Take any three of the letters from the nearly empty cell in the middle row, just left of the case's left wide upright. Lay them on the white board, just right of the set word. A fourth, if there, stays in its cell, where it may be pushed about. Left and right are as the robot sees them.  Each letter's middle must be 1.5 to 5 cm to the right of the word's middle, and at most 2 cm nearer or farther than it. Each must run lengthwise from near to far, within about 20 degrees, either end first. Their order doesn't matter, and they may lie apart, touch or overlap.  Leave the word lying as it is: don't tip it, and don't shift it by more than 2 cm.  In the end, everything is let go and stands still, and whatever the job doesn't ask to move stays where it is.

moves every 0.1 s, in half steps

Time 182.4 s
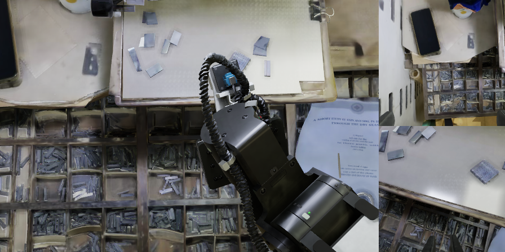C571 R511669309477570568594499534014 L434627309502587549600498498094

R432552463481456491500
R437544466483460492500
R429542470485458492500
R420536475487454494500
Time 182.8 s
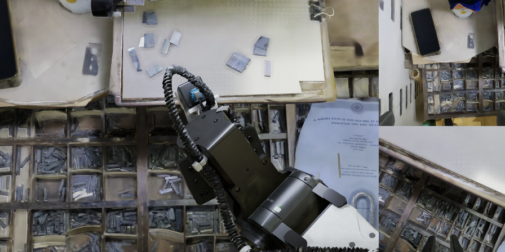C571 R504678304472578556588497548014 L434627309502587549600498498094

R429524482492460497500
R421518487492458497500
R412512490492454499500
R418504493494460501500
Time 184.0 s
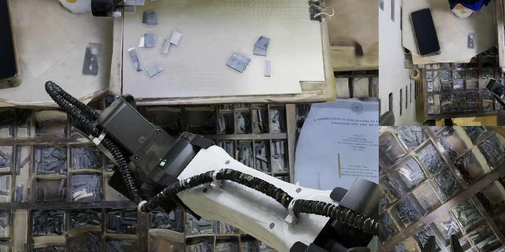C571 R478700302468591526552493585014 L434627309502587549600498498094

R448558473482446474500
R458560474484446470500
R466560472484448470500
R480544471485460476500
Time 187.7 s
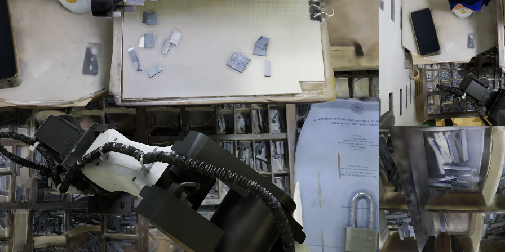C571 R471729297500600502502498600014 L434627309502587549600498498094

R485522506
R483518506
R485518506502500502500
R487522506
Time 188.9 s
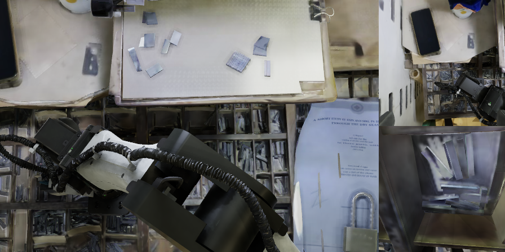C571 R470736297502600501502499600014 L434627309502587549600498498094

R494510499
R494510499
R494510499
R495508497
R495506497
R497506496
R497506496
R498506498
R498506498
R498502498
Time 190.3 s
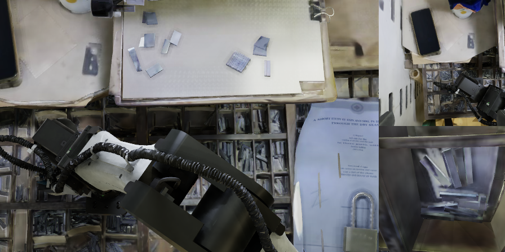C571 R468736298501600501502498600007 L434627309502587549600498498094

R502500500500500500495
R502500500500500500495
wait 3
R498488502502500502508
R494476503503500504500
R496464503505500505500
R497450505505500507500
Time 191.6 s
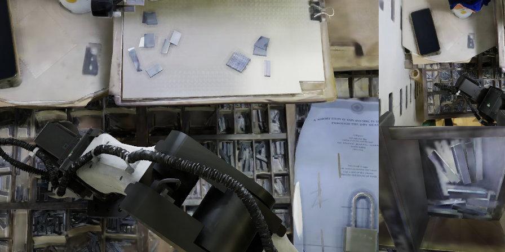C571 R469736296501600501502499600003 L434627309502587549600498498094

R490450514507500507500
R490450514507500507500
R492454513507500507500
R495466511505500505500
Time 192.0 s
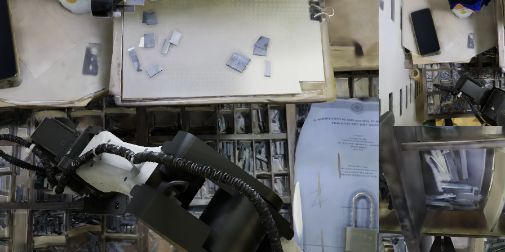C571 R467731298498600503502497600003 L434627309502587549600498498094

R501484506
R506500501
R508506501
R508506501
R506504501
R506504499
R506504499
R506504499
R504504497
R504504497
R504504497
R504504497
R502504498
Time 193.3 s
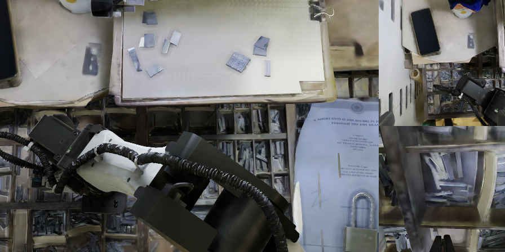C571 R467730298497600504502496600003 L434627309502587549600498498094

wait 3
R504494497
R508484497
R508450497503506510500
R504416497507512521500
R497386505509524535500
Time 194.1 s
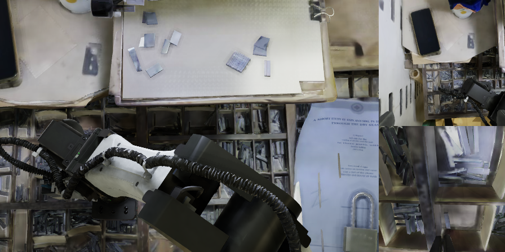C571 R473726294498600502503498600003 L434627309502587549600498498094

R480376519513534547500
R481388525511542551500
R485406524511544549500
R493414521511546549500
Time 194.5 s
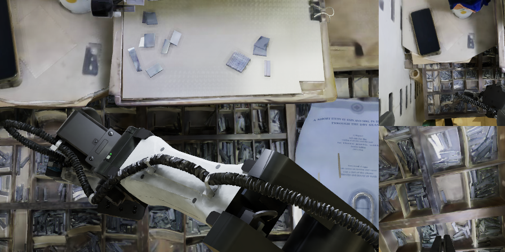C571 R475711294483598508520495598003 L434627309502587549600498498094

R493414521513548549500
R497408525515548550500
R498404531517550552500
R507404533521550550500
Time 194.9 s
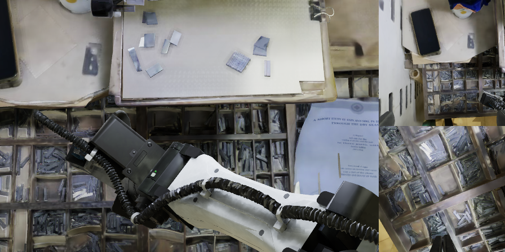C571 R480701293470594517540496591003 L434627309502587549600498498094

R513404535523552547500
R519404538524552545500
R528402542526554543500
R535400548530556540500
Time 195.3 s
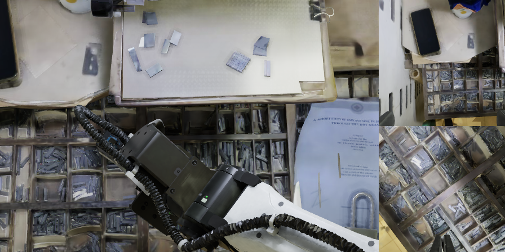C571 R487691293462587531559497580003 L434627309502587549600498498094

R543400548530558538500
R550400552531558536500
R558400554531558534500
R564400556532560530500
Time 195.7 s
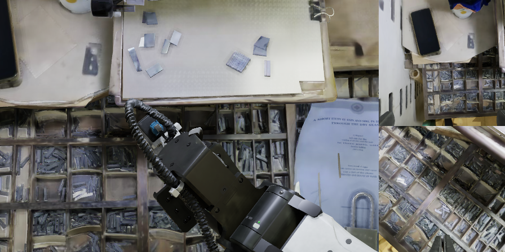C571 R496679297462578550577497564003 L434627309502587549600498498094

R573400556530560526500
R581404557529560522500
R589410558527562518500
R590410566526562514500
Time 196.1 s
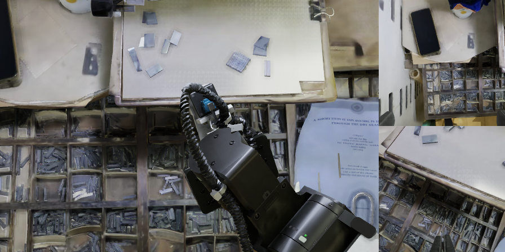C571 R508668303472569567591497542003 L434627309502587549600498498094

R589408572526560514500
R575408586526556514500
R560406595529550516500
R548414596528544514500
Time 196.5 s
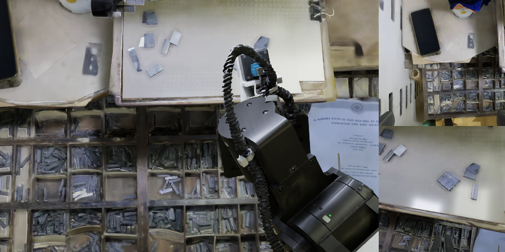C571 R520662313489565575598496518003 L434627309502587549600498498094

R530442601524536513500
R515458605524530515500
R502458599527524518500
R488458590529518522500
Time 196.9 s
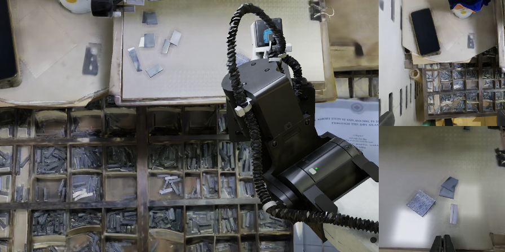C571 R525666323499566575600494506003 L434627309502587549600498498094

R481454581532514524500
R480450572532512524500
R485454555527510518500
R493460537520508515500
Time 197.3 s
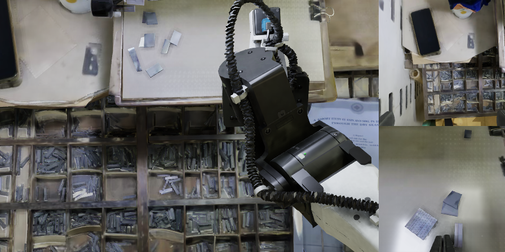C571 R524667328499564577600496504002 L434627309502587549600498498094

R498466529516508512500
R497470525516508512500
R499474522514506510500
R501478518512506510500
R502484516509506509500
R504488512509506507500
R504488512509506507500
R504488512509506507500
R504488512509506507500
R504488512509506507500
R504488512507506507500
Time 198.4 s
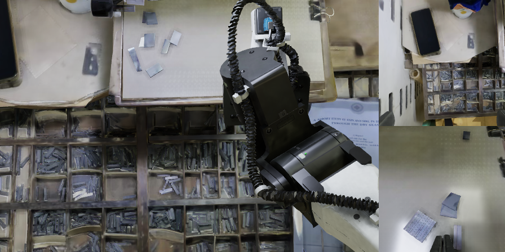C571 R524667328500563578600497503002 L434627309502587549600498498094

R503490510507506505500
R501490508507504505500
R499490508505502503500
R501490506
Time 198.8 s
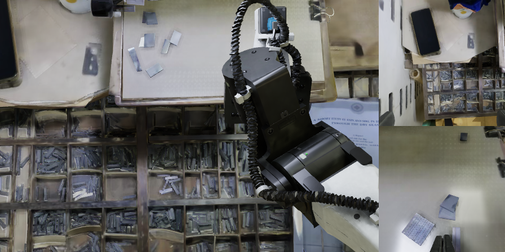C571 R524667329500562579600499501002 L434627309502587549600498498094

R499490504
R499490504
R497490505
R497490505
R497490505
R497490505
R497490505
R497490505
R499490504
R497490505
R498492502
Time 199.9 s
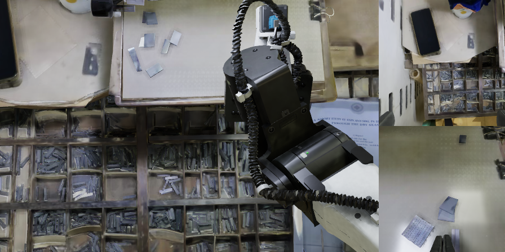C571 R525666329500561579600499501002 L434627309502587549600498498094

R498496502
hold
hold
R500500500502500500514
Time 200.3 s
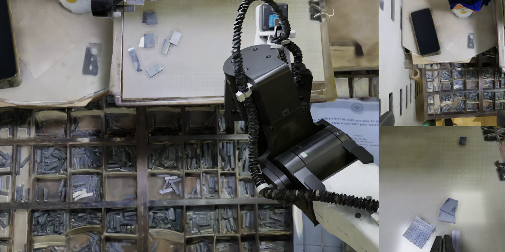C571 R524666329500561579600500501005 L434627309502587549600498498094

R500500500502500500508
hold
hold
R501504496
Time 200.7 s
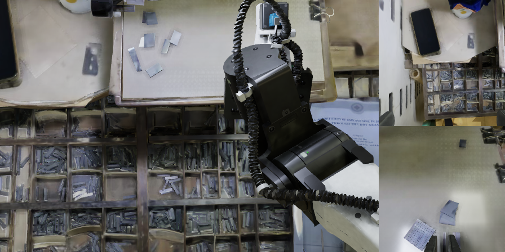C571 R524665330500560580600500500011 L434627309502587549600498498094

R501504496
R501504496
R501488496
R501472496
R500452484
R500436470
R503440447
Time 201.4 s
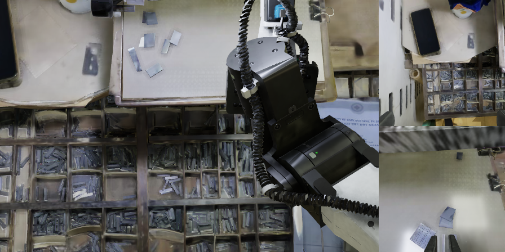C571 R524657329499557582600501500011 L434627309502587549600498498094

R502454429494500497500
R505480435489500495500
R509498452487502494500
R509506466487504494500
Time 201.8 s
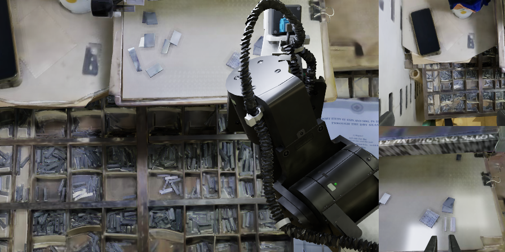C571 R524651322499557582600501501011 L434627309502587549600498498094

R506506471489504495500
R504500469494502497500
R505496475
R503498481
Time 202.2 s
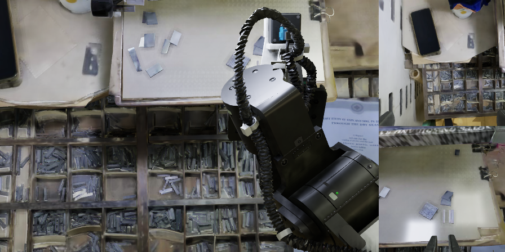C571 R524651319500558581600500500011 L434627309502587549600498498094

R504504487494502499500
R503508490494500497500
R503506490494500497500
R501506490494500497500
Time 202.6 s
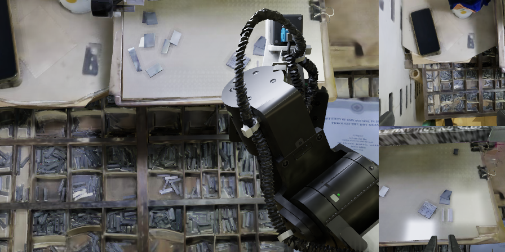C571 R525651318500559581600500500011 L434627309502587549600498498094

R501504492
R499500494
hold
hold
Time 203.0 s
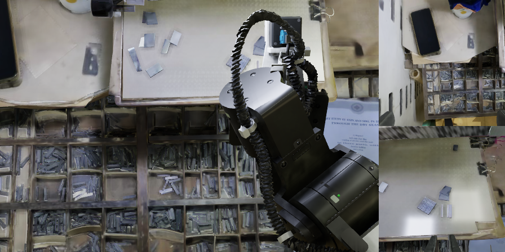C571 R525651317501561580600499500010 L434627309502587549600498498094

hold
hold
hold
hold
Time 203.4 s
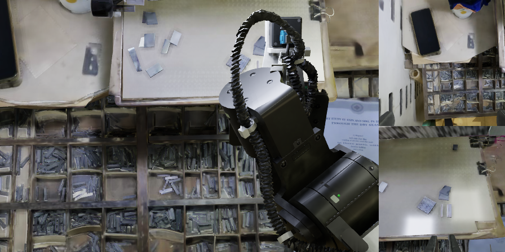C571 R525651317501561580600499500010 L434627309502587549600498498094

hold
hold
hold
hold
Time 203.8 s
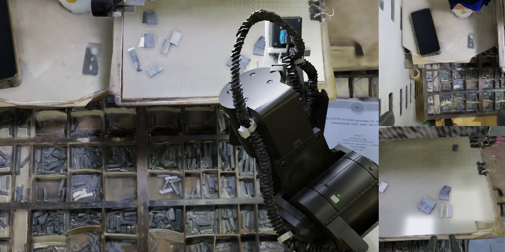C571 R525651317501561580600499500010 L434627309502587549600498498094

hold
hold
hold
hold
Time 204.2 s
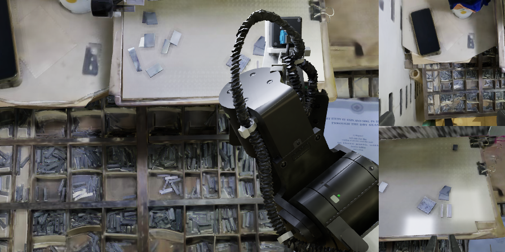C571 R525651317501561580600499500010 L434627309502587549600498498094

done
